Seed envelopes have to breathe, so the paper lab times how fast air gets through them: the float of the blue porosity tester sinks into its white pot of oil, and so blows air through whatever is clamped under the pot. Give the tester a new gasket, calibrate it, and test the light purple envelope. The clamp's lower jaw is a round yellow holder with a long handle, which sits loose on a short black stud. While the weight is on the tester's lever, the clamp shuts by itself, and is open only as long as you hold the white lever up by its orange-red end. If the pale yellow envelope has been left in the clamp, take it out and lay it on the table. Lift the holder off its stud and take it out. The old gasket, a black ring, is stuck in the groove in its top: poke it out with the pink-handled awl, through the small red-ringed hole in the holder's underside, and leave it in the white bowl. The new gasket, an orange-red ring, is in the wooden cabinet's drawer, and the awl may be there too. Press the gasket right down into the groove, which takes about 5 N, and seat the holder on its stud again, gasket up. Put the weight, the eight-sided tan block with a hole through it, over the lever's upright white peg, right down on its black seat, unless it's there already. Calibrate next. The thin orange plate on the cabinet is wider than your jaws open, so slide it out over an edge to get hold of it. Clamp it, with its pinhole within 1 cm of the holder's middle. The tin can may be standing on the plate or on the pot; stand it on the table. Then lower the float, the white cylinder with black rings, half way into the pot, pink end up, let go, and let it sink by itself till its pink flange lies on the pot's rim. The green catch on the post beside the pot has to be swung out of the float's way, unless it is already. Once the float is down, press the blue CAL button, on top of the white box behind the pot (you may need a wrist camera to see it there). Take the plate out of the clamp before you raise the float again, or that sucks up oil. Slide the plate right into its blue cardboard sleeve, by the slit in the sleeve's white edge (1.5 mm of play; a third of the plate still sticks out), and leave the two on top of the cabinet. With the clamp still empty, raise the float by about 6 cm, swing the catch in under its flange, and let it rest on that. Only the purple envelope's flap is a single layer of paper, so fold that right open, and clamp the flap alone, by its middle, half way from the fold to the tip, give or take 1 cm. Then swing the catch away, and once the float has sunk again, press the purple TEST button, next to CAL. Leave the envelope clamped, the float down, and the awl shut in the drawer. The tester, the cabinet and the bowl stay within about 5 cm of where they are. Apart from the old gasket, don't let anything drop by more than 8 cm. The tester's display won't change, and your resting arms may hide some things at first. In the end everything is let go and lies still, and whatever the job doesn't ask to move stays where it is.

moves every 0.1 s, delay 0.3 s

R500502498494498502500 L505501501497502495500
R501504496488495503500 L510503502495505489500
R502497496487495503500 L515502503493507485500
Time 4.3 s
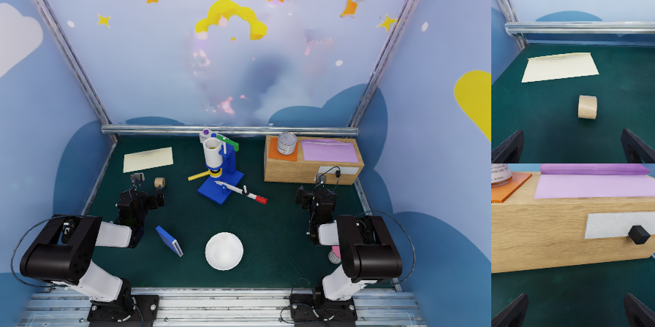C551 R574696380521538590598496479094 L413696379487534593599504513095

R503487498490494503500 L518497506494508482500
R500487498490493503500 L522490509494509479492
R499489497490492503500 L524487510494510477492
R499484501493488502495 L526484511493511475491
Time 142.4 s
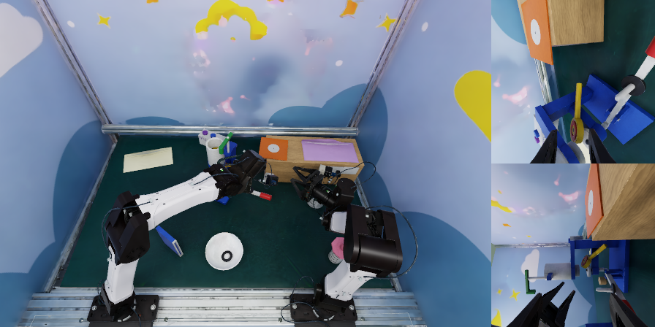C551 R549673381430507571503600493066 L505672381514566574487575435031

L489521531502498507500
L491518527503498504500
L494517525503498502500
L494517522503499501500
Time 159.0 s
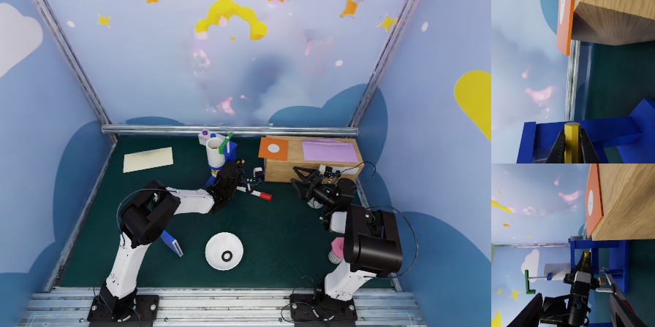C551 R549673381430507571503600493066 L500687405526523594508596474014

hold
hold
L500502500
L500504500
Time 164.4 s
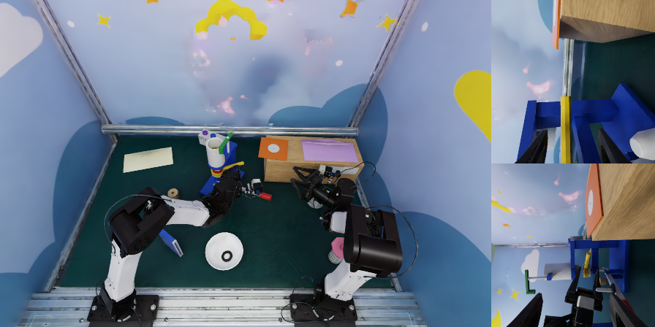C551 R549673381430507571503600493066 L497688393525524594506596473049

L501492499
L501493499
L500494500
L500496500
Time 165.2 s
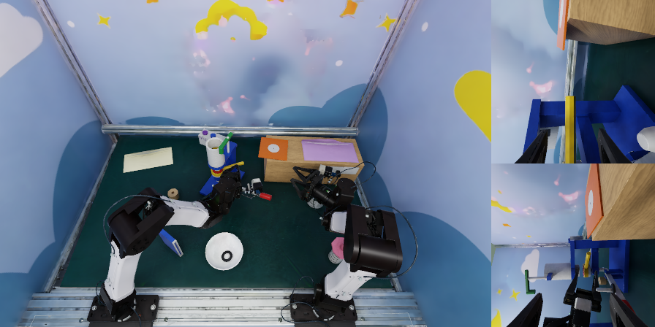C551 R549673381430507571503600493066 L498687392526522594509596475049

L497495490
L495489480
L493483470498501499500
L493480467496501498500
L491484469492501496500
L490491471489501495500
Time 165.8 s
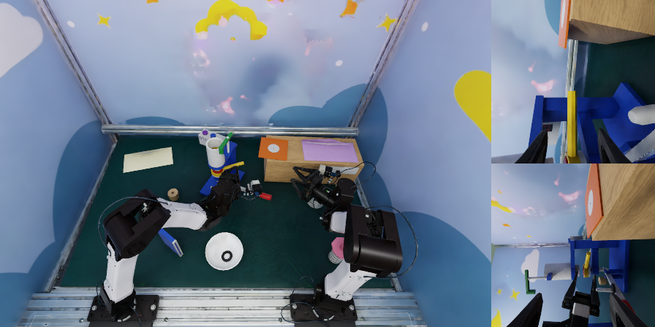C551 R549673381430507571503600493066 L497684388526522594509596475049

L485499472485501493500
L482505471482501491500
L474511476480501488505
L469516480479501485505
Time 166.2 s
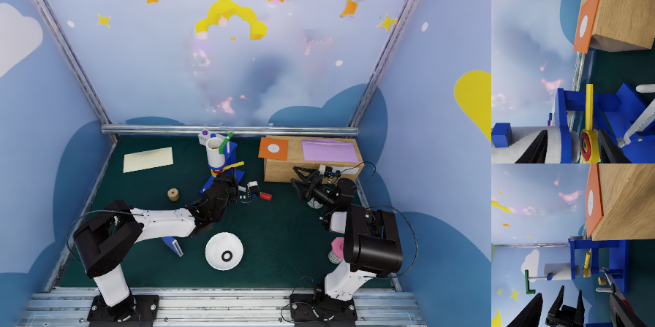C551 R549673381430507571503600493066 L494673378530522593517595472049

L465521485478501483506
L461523489477500482500
L463522488477500481505
L465520487477501480500
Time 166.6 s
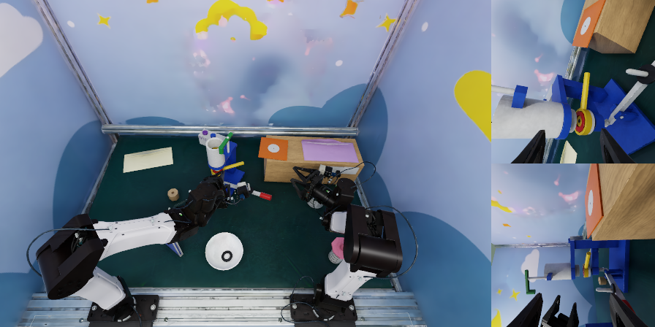C551 R549673381430507571503600493066 L486670370534529589531586460055

L465521488478502479505
L465523489478502478500
L465527492479502479500
L467527495480503480500
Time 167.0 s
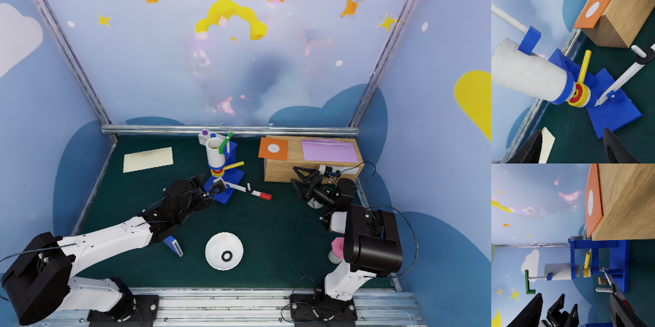C551 R549673381430507571503600493066 L472672368537536585550569448061

L478524496484504484500
L480523499486504484500
L479523502487504483500
L477521504489503484500
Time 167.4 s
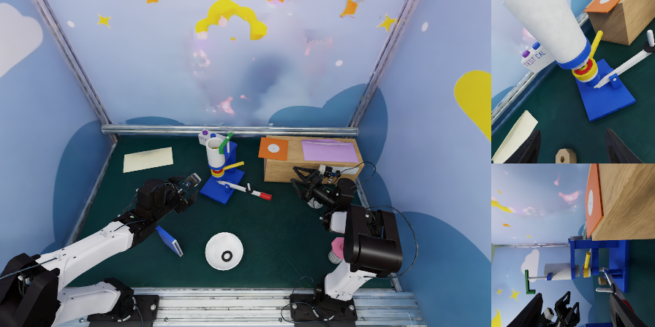C551 R549673381430507571503600493066 L457676368541540582566548443063

L475522508490502484500
L477523509491503484500
L477522510492503484500
L476522511493502484500
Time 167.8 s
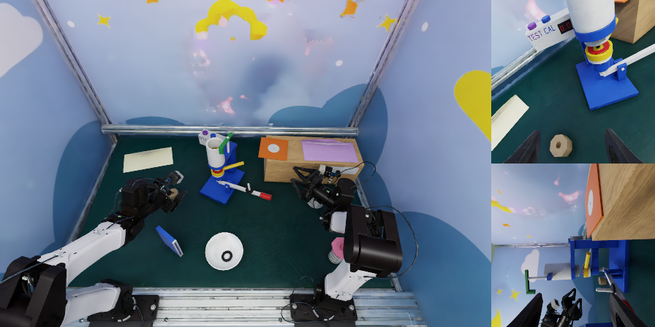C551 R549673381430507571503600493066 L446681370545542579574531441063

L477522511493502484500
L480521510494502485500
L486524507495503487500
L492526506498504490500
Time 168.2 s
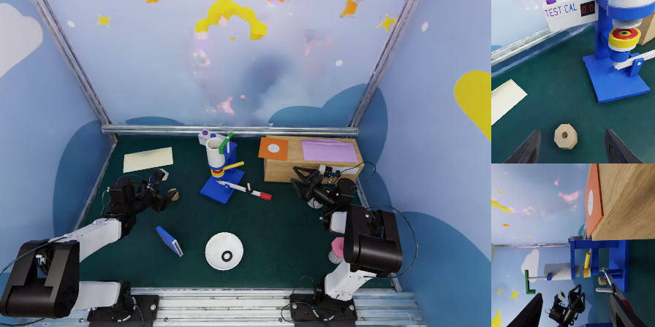C551 R549673381430507571503600493066 L436687374548541577581515443063

L497528504499504493500
L500529502499504495500
L502518501500504497500
L502515501501503498500
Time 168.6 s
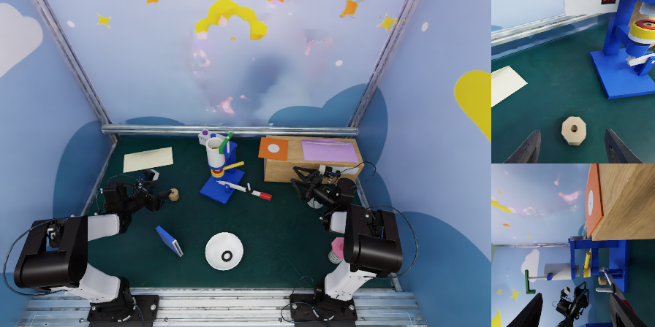C551 R549673381430507571503600493066 L429695377551540576583502444063

L502516500501503498500
L502521498499503498500
L502519497498502499500
L501515498
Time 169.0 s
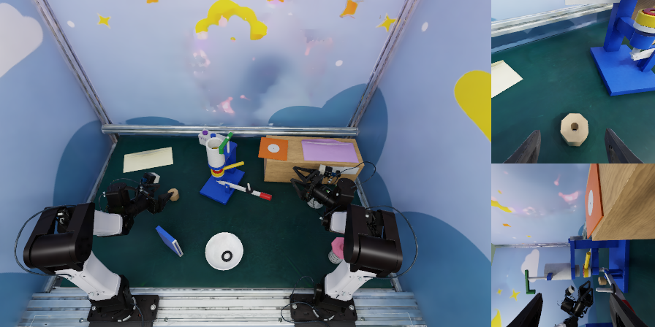C551 R549673381430507571503600493066 L429700378552538576582501443063

L501514499
L501518498498502499500
L501521497497502499500
L501520497497502499500
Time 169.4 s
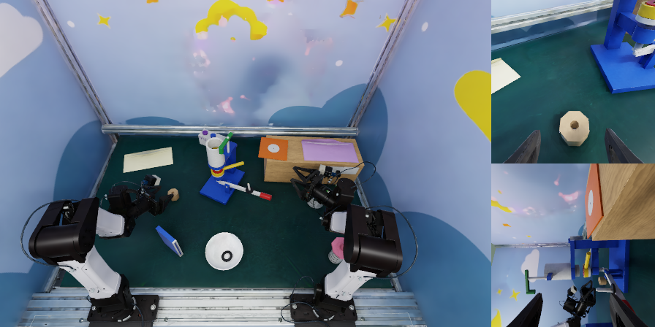C551 R549673381430507571503600493066 L430703378553537576582501443063

L501517497497502499500
L501514497498502499500
L502512496498502499500
L502512495497502499500
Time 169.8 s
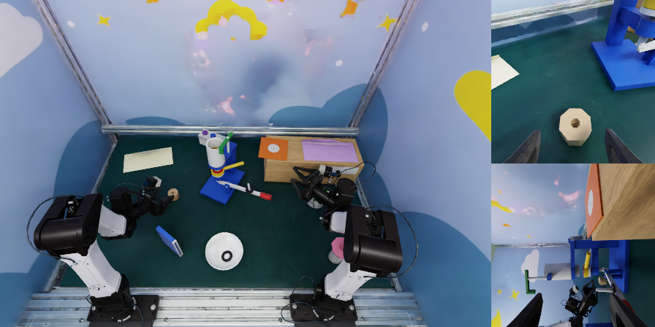C551 R549673381430507571503600493066 L429706378553537576582501443063

L502512495496502499500
L501512496496502499500
L502511496497502499500
L501508497498502499500
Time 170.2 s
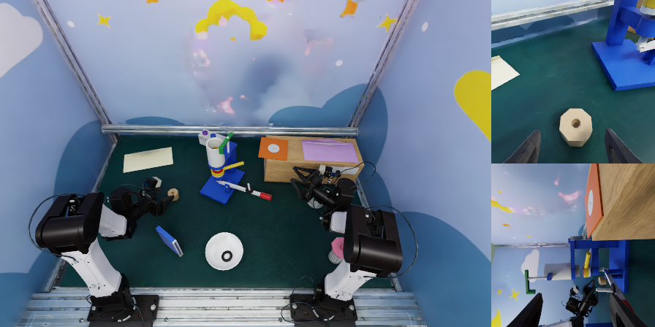C551 R549673381430507571503600493066 L429706378553536577582502443063

L500503498
hold
hold
hold
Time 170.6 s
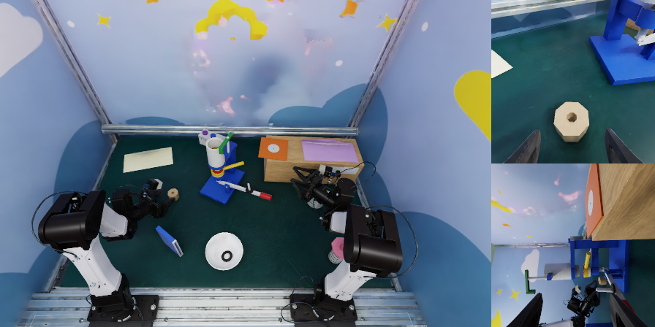C551 R549673381430507571503600493066 L430709377554538575581498442063

hold
L502504505
L505509509
L508514513
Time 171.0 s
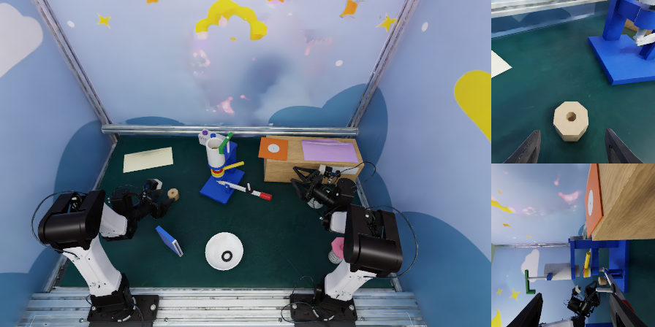C551 R549673381430507571503600493066 L430709377555538574581498441063

L508513519
L509510522502499501495
L508509524503499501495
L505505518
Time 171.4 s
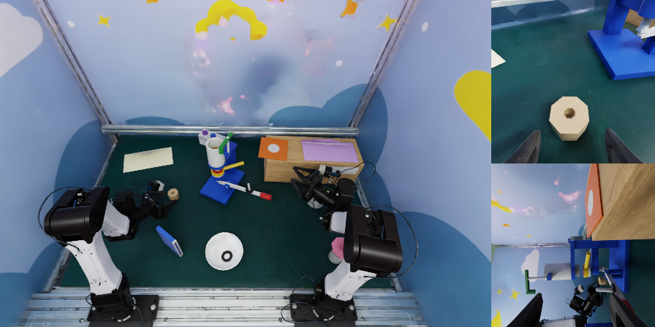C551 R549673381430507571503600493066 L431713378556539573580497440063

L502501513502498500500
L500497508501497500470
L500497507501497500470
L500497507501497500484
